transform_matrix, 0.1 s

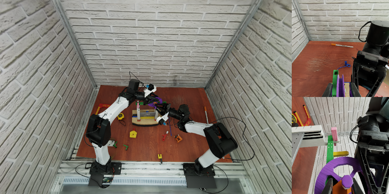R 350 -25 229, 41 91 3, 2 -5 100, 27. L 382 -24 282, 4 -96 -26, -100 -4 0, 25. Camera -107 56 915, 62 -1 -79, 1 -100 2
right matrix: -0.912 0.020 0.411 0.350 0.409 -0.047 0.911 -0.025 0.038 0.999 0.034 0.229; gripper: 0.027
left matrix: 0.007 -0.999 0.044 0.382 -0.261 -0.044 -0.964 -0.024 0.965 -0.005 -0.261 0.282; gripper: 0.025

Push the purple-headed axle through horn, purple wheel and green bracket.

right matrix: -0.913 0.004 0.408 0.349 0.407 -0.056 0.912 -0.025 0.026 0.998 0.050 0.234
left matrix: 0.008 -0.999 0.044 0.381 -0.262 -0.044 -0.964 -0.024 0.965 -0.004 -0.262 0.282
